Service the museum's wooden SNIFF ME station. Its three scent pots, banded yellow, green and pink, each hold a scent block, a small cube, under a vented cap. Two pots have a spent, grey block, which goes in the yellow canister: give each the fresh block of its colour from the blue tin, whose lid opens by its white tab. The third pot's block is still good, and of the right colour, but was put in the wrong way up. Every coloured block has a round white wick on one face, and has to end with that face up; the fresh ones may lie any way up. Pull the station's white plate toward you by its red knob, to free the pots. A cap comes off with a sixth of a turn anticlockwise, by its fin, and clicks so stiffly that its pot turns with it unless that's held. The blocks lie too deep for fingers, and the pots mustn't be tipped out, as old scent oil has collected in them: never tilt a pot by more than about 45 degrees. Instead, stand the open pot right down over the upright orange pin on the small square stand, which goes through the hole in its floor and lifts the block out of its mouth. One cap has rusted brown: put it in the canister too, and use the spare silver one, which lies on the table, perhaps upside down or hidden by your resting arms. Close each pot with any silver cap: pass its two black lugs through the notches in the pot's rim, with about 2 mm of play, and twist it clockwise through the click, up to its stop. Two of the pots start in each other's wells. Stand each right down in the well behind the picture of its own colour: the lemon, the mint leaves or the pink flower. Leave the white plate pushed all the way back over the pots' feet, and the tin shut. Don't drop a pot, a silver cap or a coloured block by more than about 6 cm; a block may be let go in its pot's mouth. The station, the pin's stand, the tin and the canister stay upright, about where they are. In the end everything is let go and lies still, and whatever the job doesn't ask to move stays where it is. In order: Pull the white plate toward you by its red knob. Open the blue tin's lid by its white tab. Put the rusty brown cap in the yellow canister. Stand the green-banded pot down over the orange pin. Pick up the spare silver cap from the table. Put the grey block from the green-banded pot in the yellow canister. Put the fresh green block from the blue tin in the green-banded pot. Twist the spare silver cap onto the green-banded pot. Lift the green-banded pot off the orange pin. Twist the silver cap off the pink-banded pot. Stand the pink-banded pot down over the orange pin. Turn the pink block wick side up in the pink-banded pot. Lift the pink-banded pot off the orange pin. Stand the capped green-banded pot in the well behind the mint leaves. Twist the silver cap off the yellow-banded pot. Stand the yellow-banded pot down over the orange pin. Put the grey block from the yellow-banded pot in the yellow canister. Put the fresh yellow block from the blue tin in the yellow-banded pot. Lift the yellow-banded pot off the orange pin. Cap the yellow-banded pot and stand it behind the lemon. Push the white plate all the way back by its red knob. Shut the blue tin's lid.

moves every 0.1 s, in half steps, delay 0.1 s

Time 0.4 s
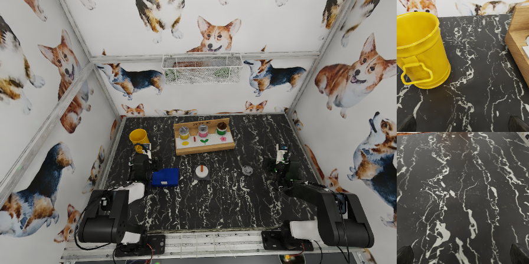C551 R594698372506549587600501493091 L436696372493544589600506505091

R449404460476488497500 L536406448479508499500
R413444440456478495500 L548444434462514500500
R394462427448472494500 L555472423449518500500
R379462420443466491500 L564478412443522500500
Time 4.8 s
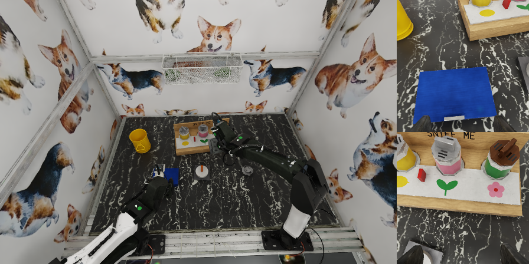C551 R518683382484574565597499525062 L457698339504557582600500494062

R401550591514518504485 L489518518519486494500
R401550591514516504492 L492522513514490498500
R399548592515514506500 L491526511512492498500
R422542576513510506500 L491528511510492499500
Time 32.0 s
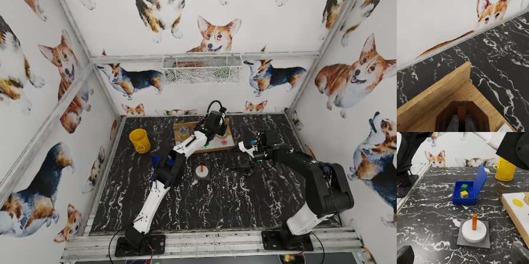C551 R531679353403522494494500600090 L531696423544553573586500448008

L497438499
L507398496506504498493
L518364496516508491493
R482490510500504500500 L517370469520520489493
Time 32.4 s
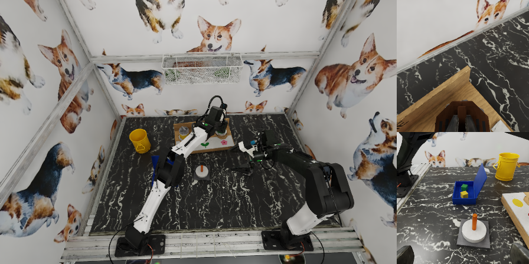C551 R531679353403522494494500600090 L531687423543556571586500449008

R462482519502508499500 L514382441518532490493
R436478510505506503500 L493408408515548493493
R418468499510500505500 L480402395518562490493
R427476494508500506500 L460400376521576487493
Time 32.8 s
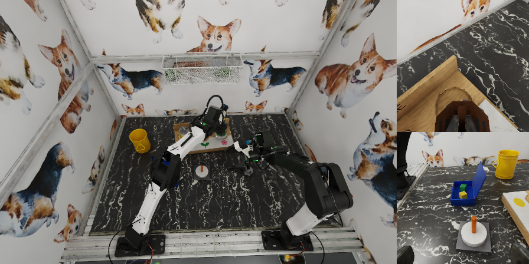C551 R524681353403523494494503600090 L530687408551562559576498435008

R444486497508500504500 L439404371522584484493
R471490501505502503500 L424412357521590481493
R485490505505504503500 L424422344516594478493
R492490507 L431428340516596478493
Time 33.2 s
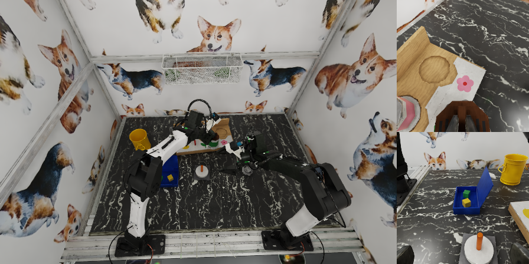C551 R518680352403522493494501600090 L514683389570561536550494414008

R493492504 L433436334517594480493
R494492502 L438444341515588482493
R494492500 L438452348513584483493
R494492500 L449456369513574483493
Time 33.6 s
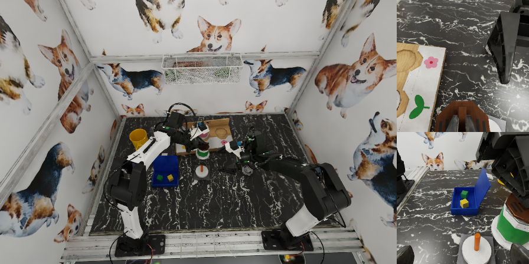C551 R518680352402522495495501600090 L503679372580559512519495402008

R494492500 L457454388513564481493
R494492500 L490456411512550479493
R494492500 L516466427510540478493
R494492500 L538480435504528480493
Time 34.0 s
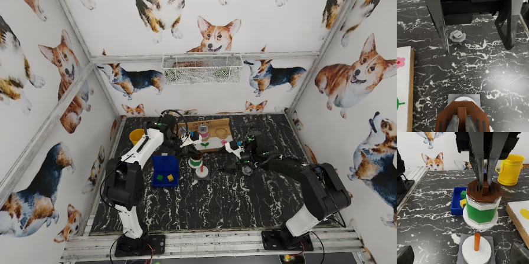C551 R517680352402521495495501600090 L496678358580559491490498400008

R496494499 L548486440500522481493
R497494499 L539484452498514482493
R500496500 L524472469500508481493
L513462483502504480493
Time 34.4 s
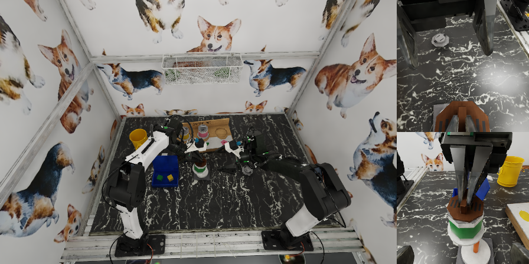C551 R517679352402521495495500600090 L501681352579559484482497402008

L508460485502504480493
L507460483500504481493
L507460483500504481493
L507460483500504481493
L507460483500504481493
L507460483500504481493
L507460483500504481493
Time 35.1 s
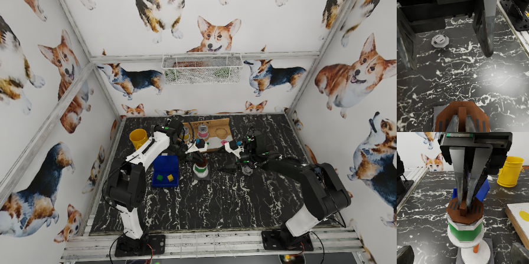C551 R517679352402521495495500600090 L502681352579559484482498402008

L505464484501502483493
L504472486499502485493
L502486493499502490493
L503494497498502492493
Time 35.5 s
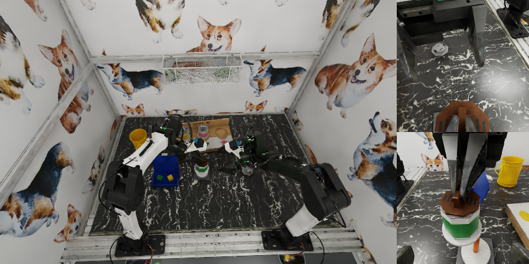C551 R517679352402521495495500600090 L502677351582555484481500402008

L502498499498502494493
hold
hold
hold
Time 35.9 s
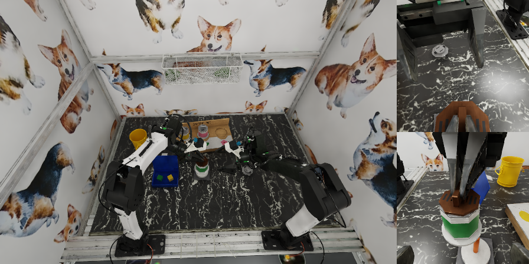C551 R517679352402521495495500600090 L503676350583554484481501402008

hold
hold
hold
hold
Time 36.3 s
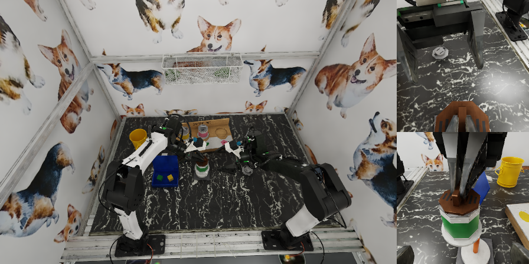C551 R517679352402521495495499600090 L503675350584552484480501402008

L500504500
L500506500
L500506500
R481500506503502501500 L501506502
R463498510504506505500 L500506500
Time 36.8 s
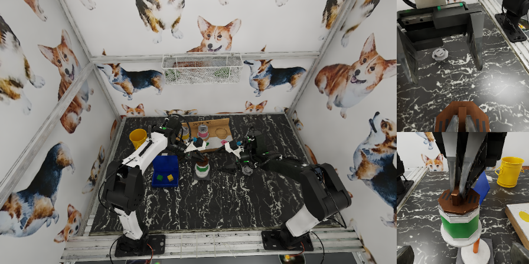C551 R517679352402521495495499600090 L503675350584552484480501402008

R446506507504506505500 L500506500
R439518507499506504500 L500506500
R435528508497506503500 L500506500
R437534508494506502500 L500506500
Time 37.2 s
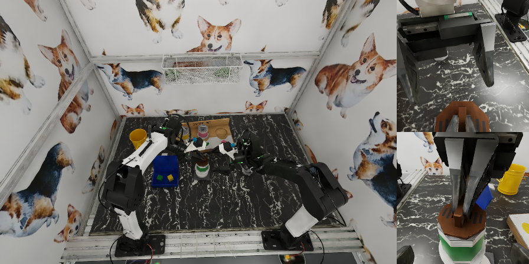C551 R509678351402519495495496600090 L503675350584552484480501402008

R445532505494504500500 L500506500
R453530503494502500500 L500506500
R469520508 L500506500
R483514512 L500506500
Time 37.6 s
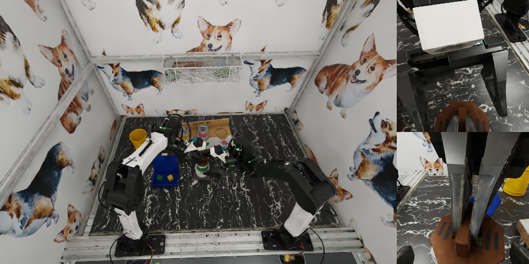C551 R500683349402519494494499600090 L503675350584552484480501402008

R492506515 L500506500
R494506515 L500504500
R494508513
R494508513
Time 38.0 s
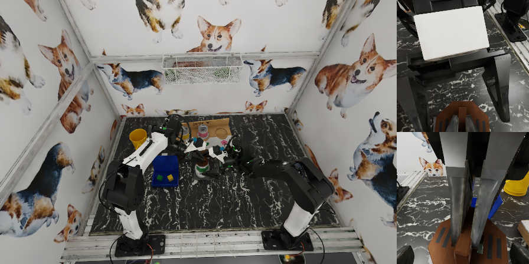C551 R500683349402518495494499600090 L503676350584552483480500402008

R494508513
R494510513
R495510512
R494508513
R495510512
R494510513
R494508513
R495510512
R495510512
R494510513
R494510513
R495508512
R495510512
R494510513
R494508513
R495510512
R495510512
R495510512
R494508513
R495510512
R495506510
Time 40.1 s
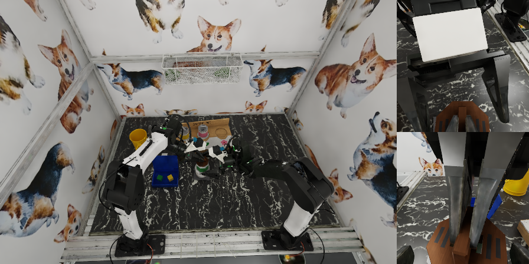C551 R499684350402518495495499600090 L503676350584552483480500402008

R495502510
R495502510
R495502510
R495502510
R495502510
R495502510
R496500508
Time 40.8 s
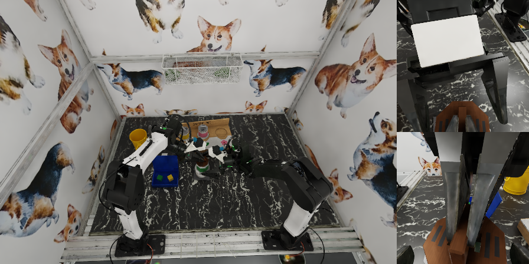C551 R499684350402518495495500600090 L503676350584552483480500402008

R497498505
R499498503
hold
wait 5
R500500500500500500460
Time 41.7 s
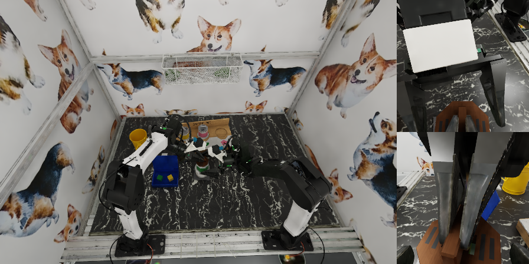C551 R499684351402518496495500600090 L503676350584552483480500402008

R500500500500500500460
R500500500500500500471
R500500500500500500489
R500500500500500500489
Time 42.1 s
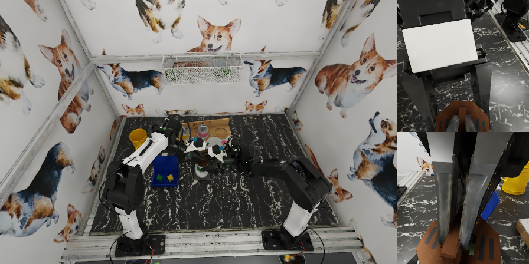C551 R499684351402518496495500600054 L503676350584552483480500402008

R500500500500500500490
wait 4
L501498516503478501493
L503496535504458501493
L500494534506440500493
R499492498 L497484537509432501493
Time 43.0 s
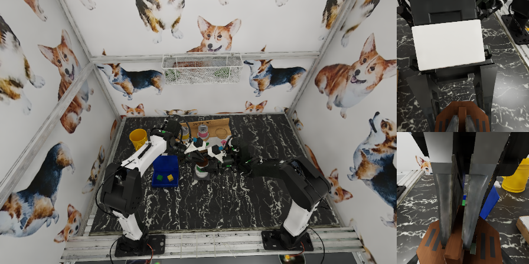C551 R499685351402519496496501600054 L503677351585552490490498401008

R501490497 L493484538509426501493
R502492499 L492486539504422501493
R503494501 L489488537504418499493
R501494502 L485490537504416499493
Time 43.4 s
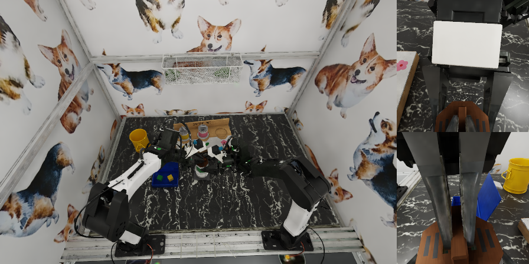C551 R499685350402518495495501600054 L503677351583553516520499402008

R501494504 L482490535506416498493
R502494506 L478492535506416498493
R502494506 L479492532506418498493
R502496506 L478494528506420498493
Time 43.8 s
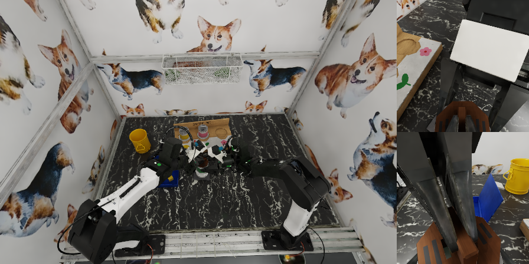C551 R499685350402518494494501600054 L503677351573553543551500414008

R502496506 L485494520506434498493
R502496506 L493494511508446498493
R502494506 L492494509508464498493
R502492506506502500490 L492492507507476496493
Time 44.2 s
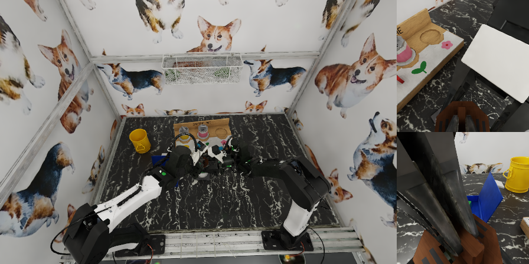C551 R499685350402519494494503600054 L503677352556554562573502432008

R500490506507502502490 L494492506507486496493
R500490506507502502490 L494490506507490496493
R499490504507502502490 L496490506507494496493
R501490504507502502490 L495490504507494496493
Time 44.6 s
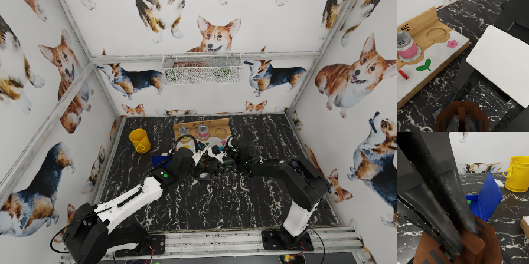C551 R499685350402519494495502600054 L502677352555554564576501435008

R501490504505502503490 L495490504508494498493
R501490504505502503490 L495490504508494498493
R501490504507502502490 L496490506508496498493
R501490504507502502490 L495490504508496498493
R501490504507502502490 L495490504508496498493
R501490504505502503490 L495490504508496498493
R501490504505502503490 L495490504508496498493
R501490504507502502490 L495490504508496498493
R501490504507502502490 L495490504508496498493
R501490504507502502490 L497490503506496498493
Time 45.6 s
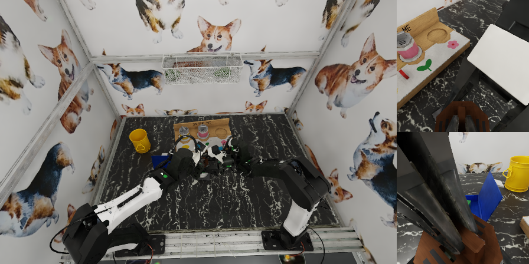C551 R499685350402519494495502600054 L502677352555553565576501435008

R502490506505502503490 L499492504
R502490506505502503490 L499492504
R502490506505502503490 L499492504
R502490506507502502490 L499492504
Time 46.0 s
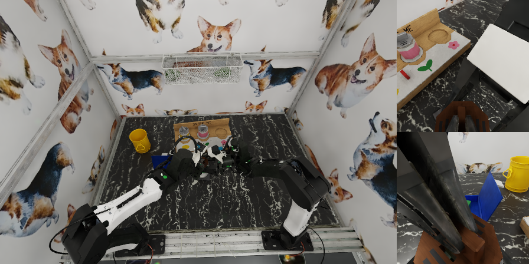C551 R499685350402519494495502600054 L502677352554553565576502435008

R502490506505502503490 L499492504
R501492504 L499492504
R501492504 L499492504
R501492504 L499494503
R503494501 L501494502
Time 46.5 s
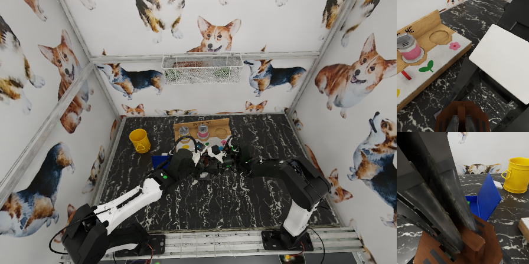C551 R499685351402519495495501600054 L502676352554552566577502436008

R503494501 L501496502
R503494501 L501496502
R503494501 L501496502
R503494501 L501496502
R503494501 L497484497498500501493
R503494501 L494472494495500504493
R503496501 L499448490495504504493
L505428488497508503493
L469436476496508501493
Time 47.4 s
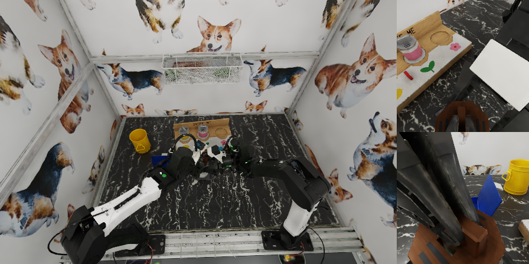C551 R498684350402518495495500600054 L502670352554553566577502436008

L429456464492506502493
L385488489483490506493
R501498497 L359508521476476510493
L358538555464466514493
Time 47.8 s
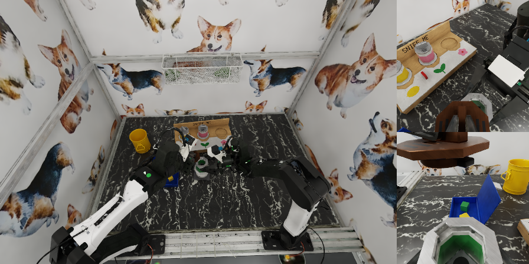C551 R498685351402518495495500600054 L486662352549553569582500442008

R501498497 L365544571458462514493
R501492515501498497490 L373540581455460510493
R500486532501496496490 L375540581455460510493
R497486543503496495490 L372540578454458509493
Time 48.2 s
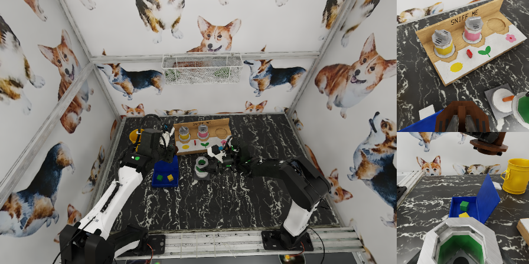C551 R498684352402519496496500600054 L465667364529567568593496464008

R495496542503494497490 L370542574454456509493
R495532518496494495490 L369542570452454507493
R497558503492492494490 L367544569450452508493
R498562492490492495490 L369540570454454507493
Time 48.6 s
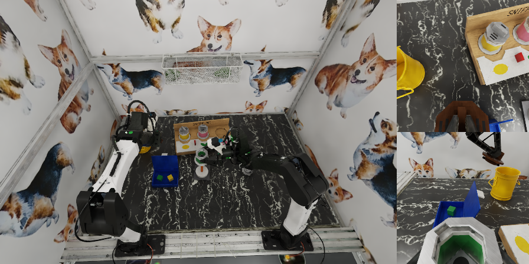C551 R498680359402519498497495600054 L445672380511580559599495489008

R499558490490494495490 L371540569456456508493
R498544488492494496490 L390536561464464505493
R500536487495494497490 L404534554470472504493
R499528490495494497490 L419532543478482503493
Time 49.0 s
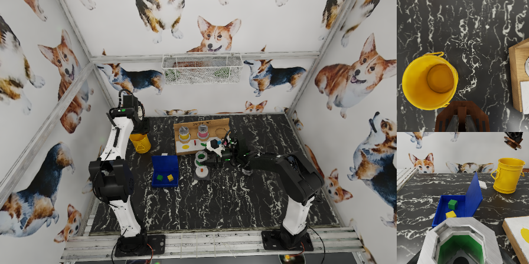C551 R498685359402520497496497600054 L426675397497588548599498511008

R501528489495494497490 L426530539486488502493
R499528490493494498490 L442538523490492501493
R499528490493494498490 L458546512489496499493
R499528490493494498490 L474552504492498501493
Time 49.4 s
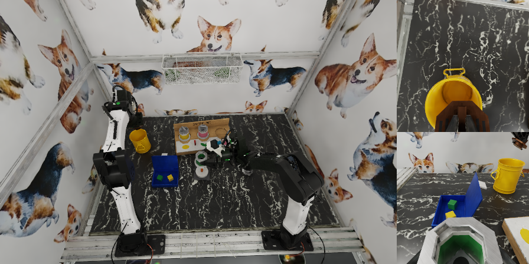C551 R498685359402520497496497600054 L415677405492589545598499519008

R501528489493494498490 L484554507
R501526489493494498490 L489566506
R500526487493494498490 L489572504
R500526487493494498490 L490580501
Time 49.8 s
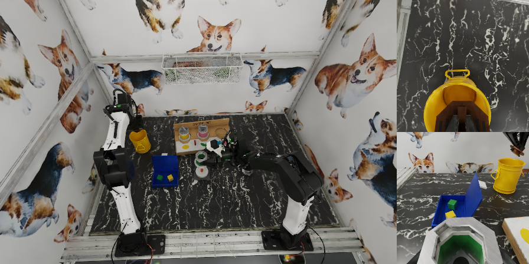C551 R498685359402520497496497600054 L414684405492589544598499519008

R501528489493494498490 L491580499
R501528489493494498490 L492574494496502501493
R500528487493494498490 L493558492496502501493
R498528488493494498490 L493528498
